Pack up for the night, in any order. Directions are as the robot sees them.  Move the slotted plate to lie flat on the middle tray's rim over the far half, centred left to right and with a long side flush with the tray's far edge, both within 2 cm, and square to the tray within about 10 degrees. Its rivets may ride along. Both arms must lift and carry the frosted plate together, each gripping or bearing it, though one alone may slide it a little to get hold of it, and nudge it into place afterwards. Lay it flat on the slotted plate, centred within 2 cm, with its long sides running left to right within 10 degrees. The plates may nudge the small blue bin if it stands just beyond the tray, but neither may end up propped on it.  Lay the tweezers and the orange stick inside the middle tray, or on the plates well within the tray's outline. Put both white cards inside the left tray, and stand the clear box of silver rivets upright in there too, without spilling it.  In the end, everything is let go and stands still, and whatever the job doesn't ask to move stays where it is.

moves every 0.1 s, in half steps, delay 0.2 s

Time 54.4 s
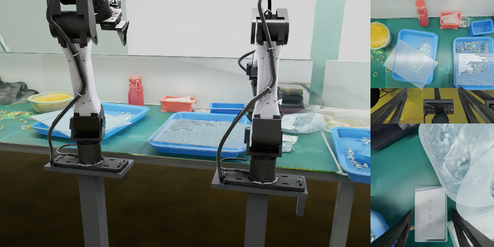C518 R575604556527592528575498434071 L440528541510588547597501477092

R497498503
R497498503
R497498503
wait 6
R498500501501500502494
R497500499501500502494
R500500500500500500488
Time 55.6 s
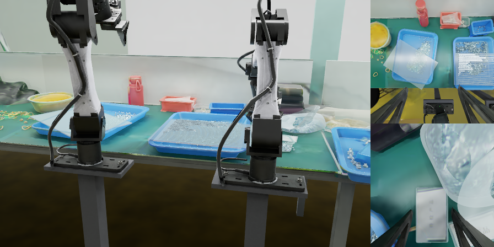C518 R575604557527592529575498434067 L440528541510588547597501477092

R502498499500500500488
R502498499500500500488
R502498499500500500490
R504500498500500500494
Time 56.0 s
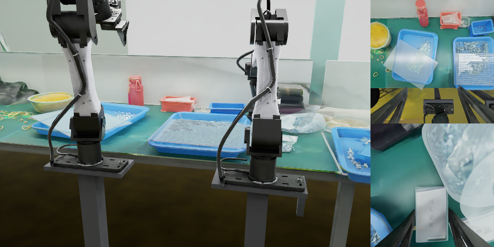C518 R574604557527592529575498434058 L440528541510588547597501477092

R502498499500500500494
R504490505500498500494
R505480511500496500504
R504474509500480500500
